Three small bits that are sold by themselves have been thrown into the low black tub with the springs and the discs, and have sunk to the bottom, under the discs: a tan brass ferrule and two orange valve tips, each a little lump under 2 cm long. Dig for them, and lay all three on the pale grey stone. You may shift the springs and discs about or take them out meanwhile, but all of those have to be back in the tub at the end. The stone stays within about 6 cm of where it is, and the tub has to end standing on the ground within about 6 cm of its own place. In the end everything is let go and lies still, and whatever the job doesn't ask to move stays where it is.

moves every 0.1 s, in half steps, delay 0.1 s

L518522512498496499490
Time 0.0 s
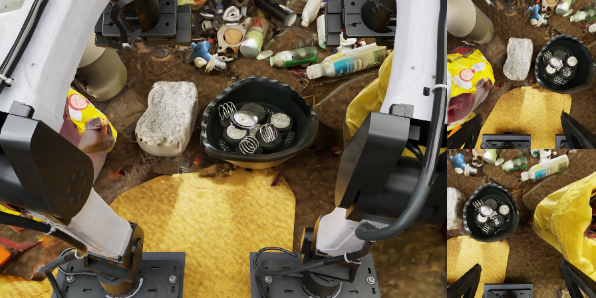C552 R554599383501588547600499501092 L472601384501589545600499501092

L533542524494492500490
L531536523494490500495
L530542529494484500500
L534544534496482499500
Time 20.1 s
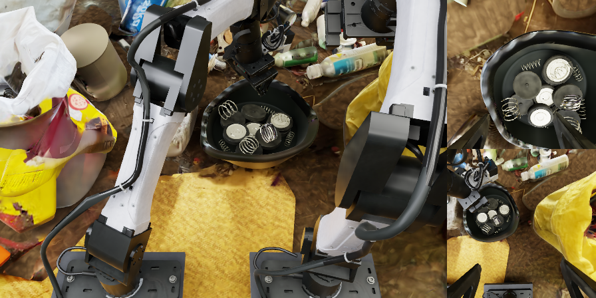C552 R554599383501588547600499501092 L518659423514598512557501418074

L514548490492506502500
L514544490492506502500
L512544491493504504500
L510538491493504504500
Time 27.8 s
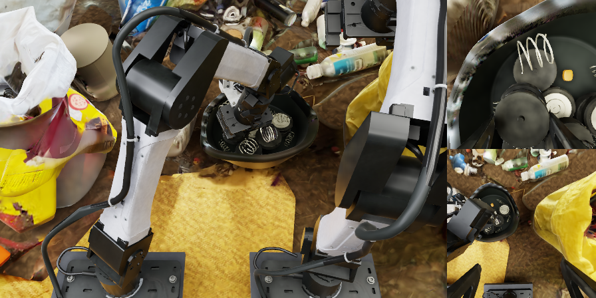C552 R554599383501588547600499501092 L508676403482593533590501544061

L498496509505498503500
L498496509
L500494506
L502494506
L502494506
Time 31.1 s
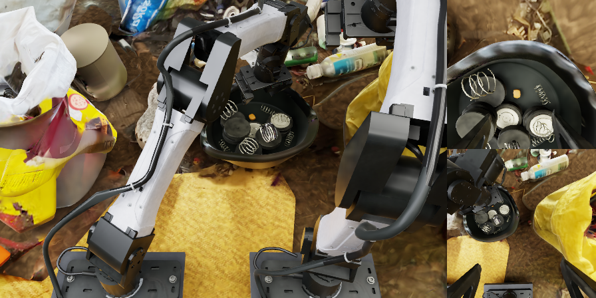C552 R554599383501588547600499501092 L521669422489597520591501542070

L495502497495502495500
L495502495493502498500
L495502495493502498500
hold
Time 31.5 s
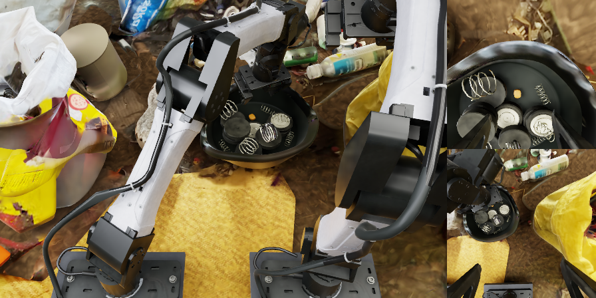C552 R554599383501588547600499501092 L520669422490598519591501542070

hold
hold
hold
hold
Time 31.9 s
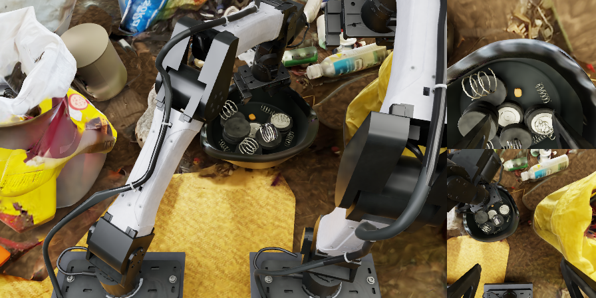C552 R554599383501588547600499501092 L521669422492598518591500541070

hold
hold
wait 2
L493526496500500500460
L489546490500500500460
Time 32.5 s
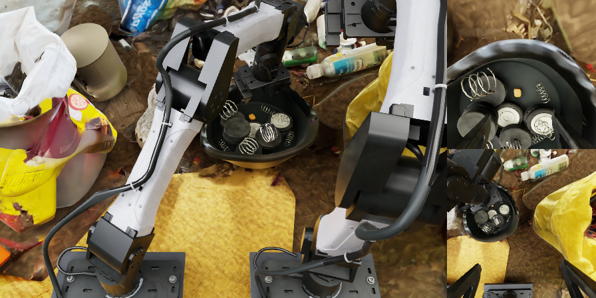C552 R554599383501588547600499501092 L521669422492598518591500541059

L481560482499500502480
L483534482
L489520489
L495514495
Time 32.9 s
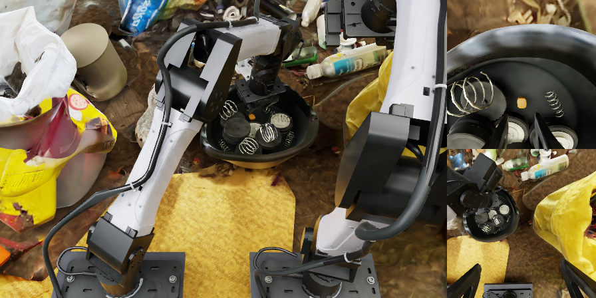C552 R554599383501588547600499501092 L519678421491598517591501542029

L494518493
L492518492
L492518492
L492520492
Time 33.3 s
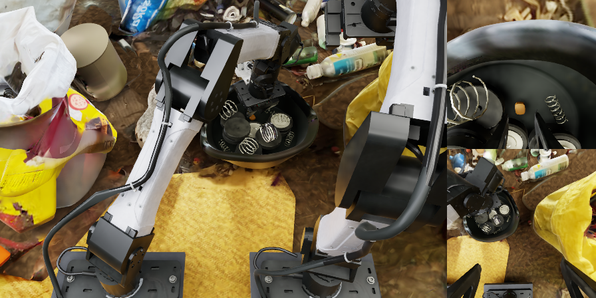C552 R554599383501588547600499501092 L519681421492598518591500541029

L492516492
L492520492
L494524493
L492526494
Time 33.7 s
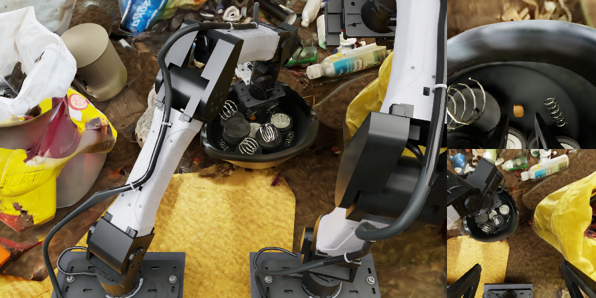C552 R554599383501588547600499501092 L520681422492598519591499541029

L492524492
L492516494
L493512496
L495512495
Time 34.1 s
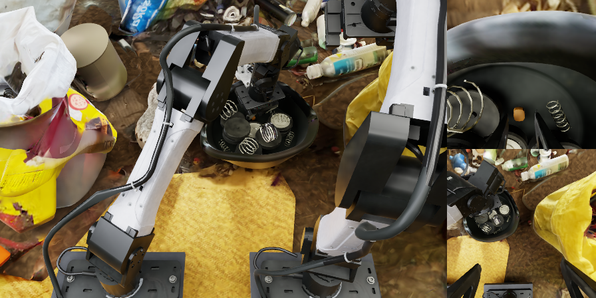C552 R554599383501588547600499501092 L520683421492598518591500541029

L495512495
L492512494
L492510492
L495506495
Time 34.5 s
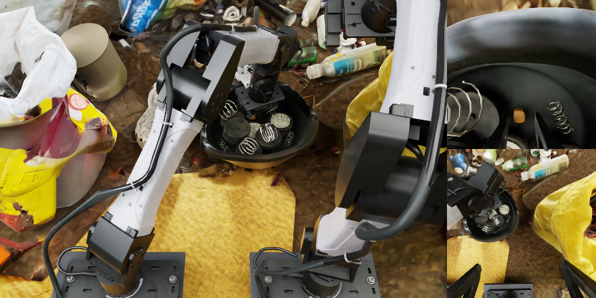C552 R554599383501588547600499501092 L519684421492598518591500541029

L498502499
hold
hold
L499500498499500502480
L499500498499500502480
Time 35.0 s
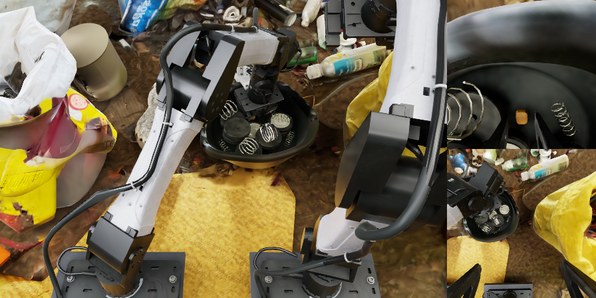C552 R554599383501588547600499501092 L519685421491598518591501541023

L500500500500500500491
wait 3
L509484512503500497505
L516468523509500494500
L521442532513500493500
